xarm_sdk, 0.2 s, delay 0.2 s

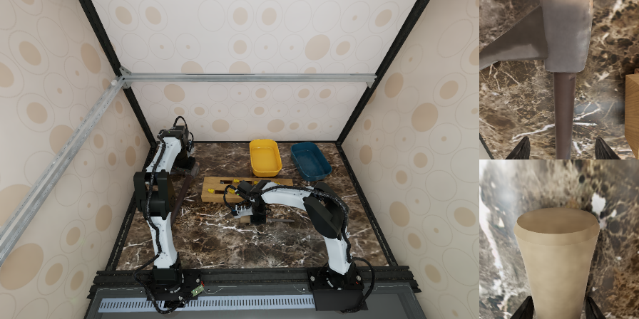R 240 -24 16, -1 -2 -100, 100 -4 -1, 46. L 436 315 128, 11 8 -99, -22 -97 -11, 55. Camera -127 72 886, 64 -2 -77, -2 -100 1
right.set_servo_cartesian([240.0, -23.6, 15.8, -179.3, 1.2, 87.6])
right.set_gripper_position(418)
left.set_servo_cartesian([435.5, 314.9, 128.0, -173.9, -5.1, -13.1])
left.set_gripper_position(506)

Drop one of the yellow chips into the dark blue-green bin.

right.set_servo_cartesian([240.5, -22.7, 79.7, -179.2, 1.3, 87.6])
right.set_gripper_position(428)
left.set_gripper_position(514)
